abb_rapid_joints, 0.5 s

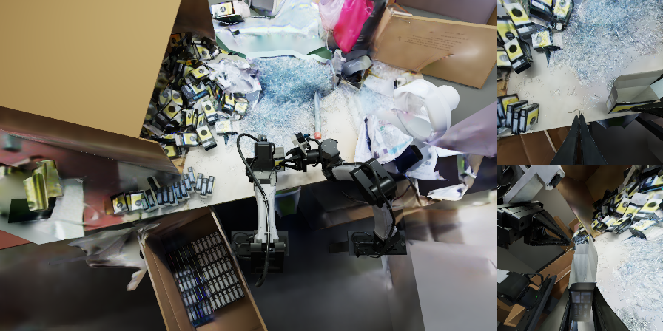R joints 32 128 58 66 -64 32, 314 150 114, -12 99 -3, 81 8 -58, 22. L joints 0 72 58 -51 -4 5, 293 244 159, 43 7 -90, -3 -99 -10, 1. Camera -53 281 1437, 26 0 -97, -1 -100 0
T_ROB_R: MoveAbsJ [32.3,128.3,57.8,66.1,-64.0,32.0], vmax, fine, tool0;
T_ROB_R: g_MoveTo 22.2;
T_ROB_L: MoveAbsJ [0.5,72.4,58.0,-51.0,-3.9,4.6], vmax, fine, tool0;
T_ROB_L: g_MoveTo 0.9;

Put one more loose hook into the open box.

T_ROB_R: g_MoveTo 20.2;
T_ROB_L: MoveAbsJ [-15.3,70.3,57.2,-42.1,-12.0,-16.1], vmax, fine, tool0;
T_ROB_L: g_MoveTo 0.0;
